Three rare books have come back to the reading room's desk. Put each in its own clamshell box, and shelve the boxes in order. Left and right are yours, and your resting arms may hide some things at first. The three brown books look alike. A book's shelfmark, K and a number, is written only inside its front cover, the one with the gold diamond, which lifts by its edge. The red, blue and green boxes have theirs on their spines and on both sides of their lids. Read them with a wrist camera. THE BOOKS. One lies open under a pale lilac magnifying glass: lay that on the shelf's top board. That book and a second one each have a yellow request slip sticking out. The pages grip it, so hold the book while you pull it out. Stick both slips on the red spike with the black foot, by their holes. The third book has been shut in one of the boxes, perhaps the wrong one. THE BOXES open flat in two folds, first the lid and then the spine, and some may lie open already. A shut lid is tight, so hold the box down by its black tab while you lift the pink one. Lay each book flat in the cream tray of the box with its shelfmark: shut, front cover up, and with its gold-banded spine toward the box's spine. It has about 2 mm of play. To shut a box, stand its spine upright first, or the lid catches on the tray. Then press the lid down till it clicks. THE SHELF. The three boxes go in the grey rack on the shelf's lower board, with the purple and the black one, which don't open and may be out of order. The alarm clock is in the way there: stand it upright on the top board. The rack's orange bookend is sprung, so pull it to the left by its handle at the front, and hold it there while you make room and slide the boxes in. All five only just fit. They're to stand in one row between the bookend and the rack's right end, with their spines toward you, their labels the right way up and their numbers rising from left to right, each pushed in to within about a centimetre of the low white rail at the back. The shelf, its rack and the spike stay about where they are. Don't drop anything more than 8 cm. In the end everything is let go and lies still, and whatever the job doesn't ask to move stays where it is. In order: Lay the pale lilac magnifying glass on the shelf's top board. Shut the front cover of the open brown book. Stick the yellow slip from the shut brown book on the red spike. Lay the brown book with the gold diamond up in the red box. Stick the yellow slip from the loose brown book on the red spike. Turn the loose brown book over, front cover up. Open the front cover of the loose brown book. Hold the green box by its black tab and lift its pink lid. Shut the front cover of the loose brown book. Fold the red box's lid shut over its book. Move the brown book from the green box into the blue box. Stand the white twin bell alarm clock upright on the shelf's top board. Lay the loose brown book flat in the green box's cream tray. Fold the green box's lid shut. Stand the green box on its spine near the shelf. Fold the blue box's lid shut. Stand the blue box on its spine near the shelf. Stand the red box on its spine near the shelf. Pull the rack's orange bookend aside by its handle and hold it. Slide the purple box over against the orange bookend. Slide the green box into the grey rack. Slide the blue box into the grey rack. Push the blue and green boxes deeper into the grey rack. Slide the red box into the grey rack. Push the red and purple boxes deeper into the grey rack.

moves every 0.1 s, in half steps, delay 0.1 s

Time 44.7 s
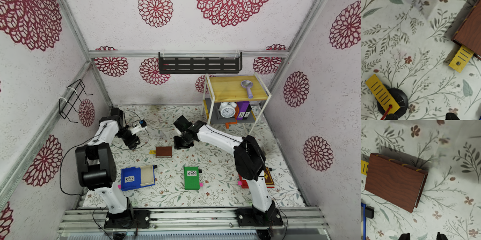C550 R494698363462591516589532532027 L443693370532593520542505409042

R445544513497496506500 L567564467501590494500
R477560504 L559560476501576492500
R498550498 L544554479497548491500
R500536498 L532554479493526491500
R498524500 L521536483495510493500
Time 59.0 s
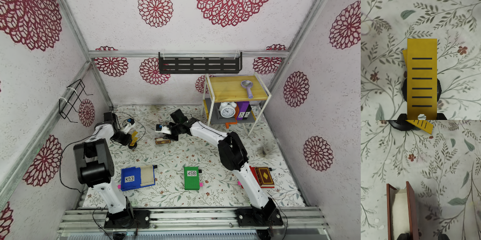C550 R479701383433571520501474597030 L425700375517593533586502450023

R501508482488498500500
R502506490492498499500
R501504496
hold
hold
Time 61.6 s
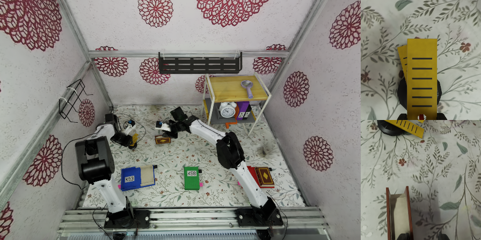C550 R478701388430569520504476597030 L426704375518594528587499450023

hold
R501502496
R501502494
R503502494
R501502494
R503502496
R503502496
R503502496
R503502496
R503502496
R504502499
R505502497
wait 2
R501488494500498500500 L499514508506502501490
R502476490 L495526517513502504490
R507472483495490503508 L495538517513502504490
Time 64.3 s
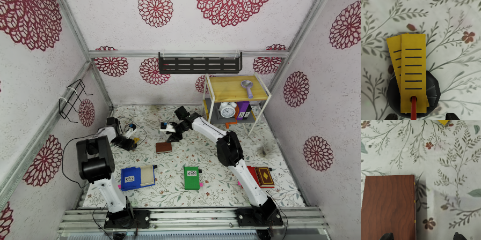C550 R484706383431573499492494599058 L426708372518595526587497450042

R474494510509492516500 L495384519515500505500
R474484512509494516500 L499426508510502502500
R476482512509494518500 L502456500
R478482512509494516500 L500470498
R478482510508494515500 L501470504508502501500
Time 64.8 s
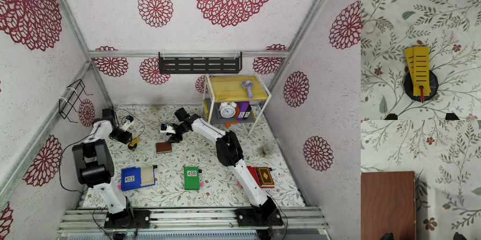C550 R484709383431572499492494599058 L425695375517594529587500450042

R478478510508494515500 L501470508510502502500
R482484509506494511500 L500468510510502502500
R486488508505496507500 L498470510510502502500
R493492505 L498476510508502501500
R498494502 L501488506
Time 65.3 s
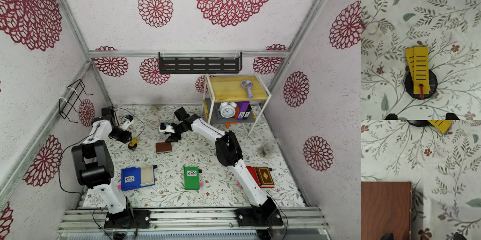C550 R481707384426568499490490599058 L425691375516593532587502450042

R502496502 L502498502
hold
hold
hold
R503502496
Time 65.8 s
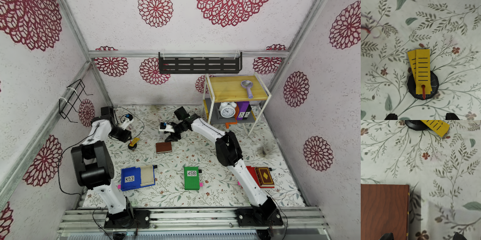C550 R481706384426567499489489599058 L425691375516593532586503450042

R503502496
R502502498
hold
hold
hold
hold
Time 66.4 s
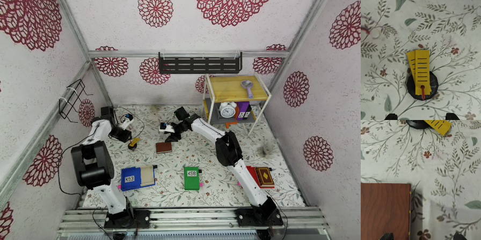C550 R481707384427568499489490599058 L425691375517593532586502449042

hold
R500484502506508515509 L534504502510522491507
R502468502507514528509 L568504503519544481507
R512458490506518534513 L610514496527568470515
R505418495513518541508 L639514491533584463511
R509414493515518541509 L653514485537592460518
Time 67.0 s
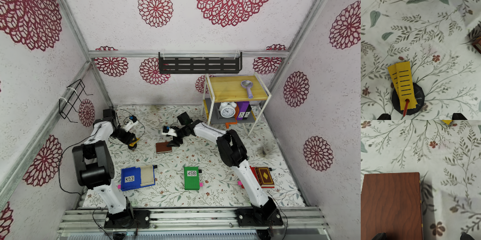C550 R485711379423563502497493600075 L437694375536588532571497430060

R511412496515520543505 L655514484538594458512
R515414496515520545507 L647524482534590457517
R517416497515522545505 L641536479529586458511
R519416493516524549508 L611548482522566467510
R524416488516526551506 L583550490518550475500
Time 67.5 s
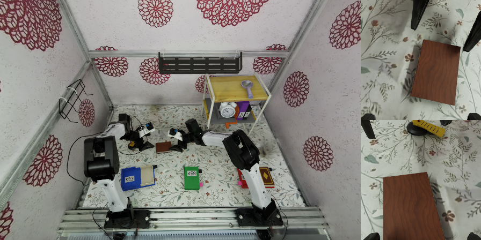C550 R491708374414549513511493599086 L463700373569570518524501403084

R529418485517528554500 L546550494509528483500
R533418487517530556500 L522556492500512490500
R537420488517532556500 L510540491497504493500
R539420486517532556500 L508528489497502495500
R538436482514528547500 L508518489497502495500
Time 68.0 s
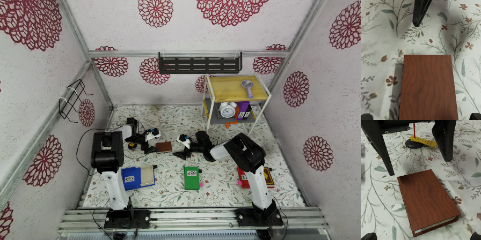C550 R498708366409531526526497596089 L468706374574566514514505401086

R535458475512524539500 L508516487495502495500
R525464486509518528500 L507516485493502495500
R515474496507512517500 L507518483493502495500
R506472503508508514500 L507516485492502497500
R504476503507506509500 L504512490494502497500
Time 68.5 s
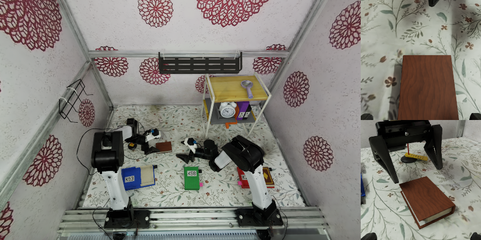C550 R503705363408517535536500593089 L468707373575565513513505401086

R504482501505506507500 L503504496
R504488501503506505500
R504492499501504504500
R504494499
R502496498
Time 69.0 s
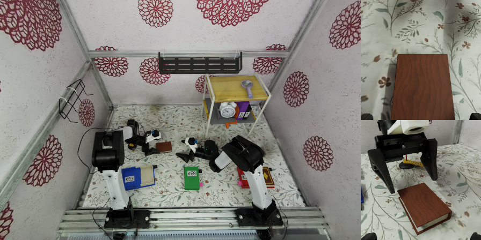C550 R503703363408513538538499592089 L468709372576564512512503401086

hold
hold
hold
hold
hold
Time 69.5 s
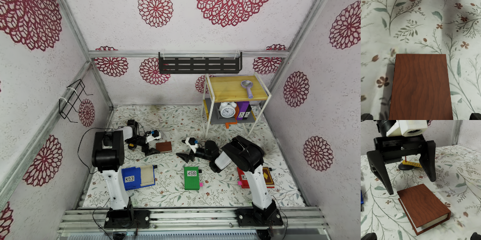C550 R503703363408512538538499592089 L469709372576564511512503401086

L501510506502498500500
L502524511504498501500
L503534509
L504544503
L503542496498498500500
L501536496
L498524498
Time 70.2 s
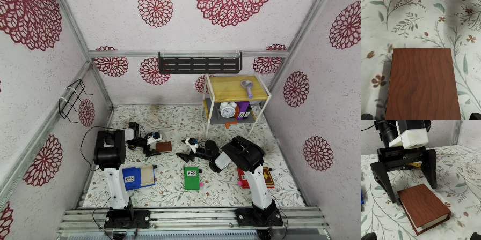C550 R503703363408512538538499592089 L469715373576564511512504401086

L498516498
L498510500
L498508498
L498508498
L499508496
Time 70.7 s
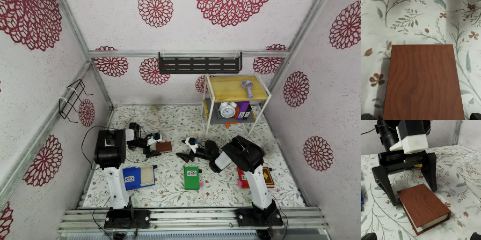C550 R503703363408512538538499592089 L469716373576564512512505401086

L498508498
L498506500
hold
hold
hold
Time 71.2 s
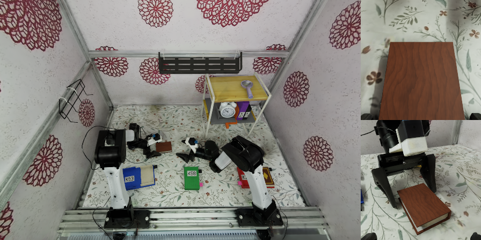C550 R503703363408513538538499592089 L469717372576564512513504401086

hold
L500500498498500502469
L500500498498500502469
L500500500498500502483
L498500500498500502490
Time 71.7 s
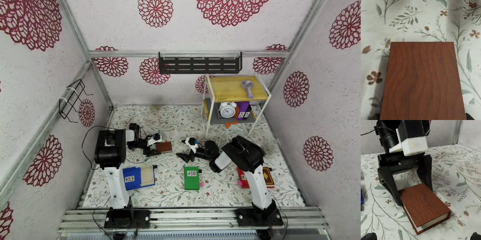C550 R503703363408513538538499592089 L469717372576564512513504401066

L499500496496500501490
L499500494494500501490
L500478490492500501490
L500458488490498500490
L499436492484492501490
L500416500483488503490
L504410511467472505490
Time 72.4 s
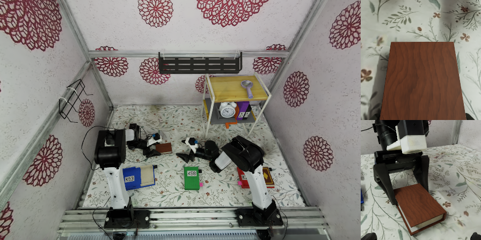C550 R503703363408513538538499592089 L469714369576565507516492402066

L510414514451458504490
L516432511432448505490
L519444505424442505490
L519448505422440505490
L517454505420438507490
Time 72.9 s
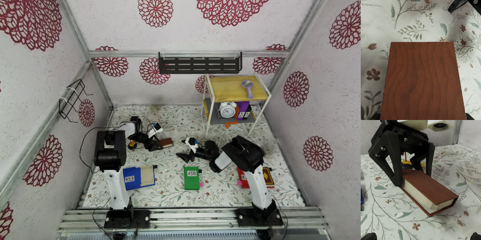C550 R503703363408513538538499592089 L472705371572569502542458420066

L515458505419436509490
L515464505419434511490
L518472499419434513490
L519478497416434514490
L516478499418434515490
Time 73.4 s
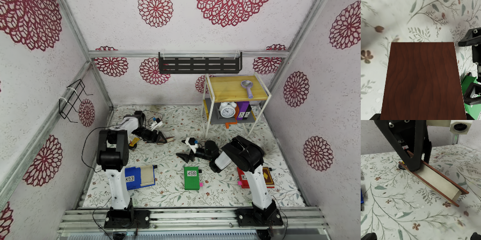C550 R503703363408513538538499592089 L476699371569572494567432470066

L516476499420432517490
L515476496422432519490
L515476494423432521490
L515476494425432524490
L515478494427432524490
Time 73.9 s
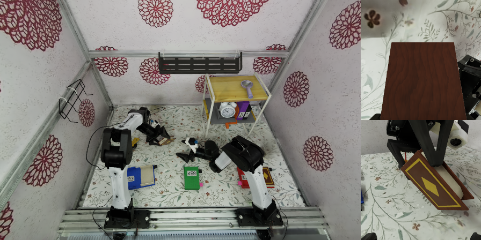C550 R503703363408513538538499592089 L479696370567573486574437525066

L513482494431436525490
L512484492435438525490
L510486491439440526490
L510486490439442526490
L510486490443444525490
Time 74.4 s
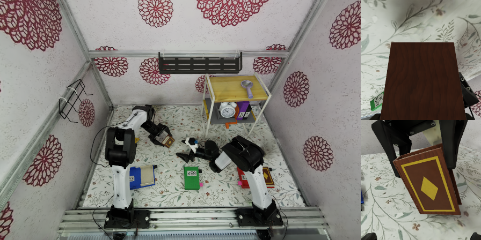C550 R503703363408513538538499592089 L484693369563575480560470574066

L510488490445446525490
L508488491456458521490
L507488495467468517490
L503490496480480513490
L499492496488488510490
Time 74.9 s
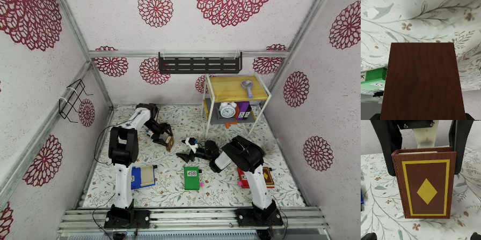C550 R503703363408513538538499592089 L486691368562575476542494591066

L497492495494494509490
L496492497497498508490
L498492498
L498492498
L498494498
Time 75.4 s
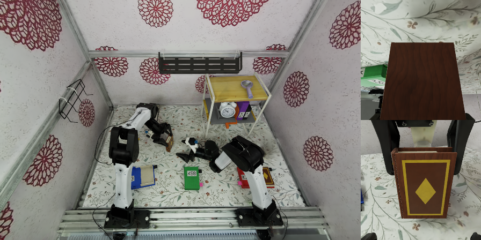C550 R503703363408513538538499592089 L487691368561576475539499592066

L496498497
hold
hold
hold
hold
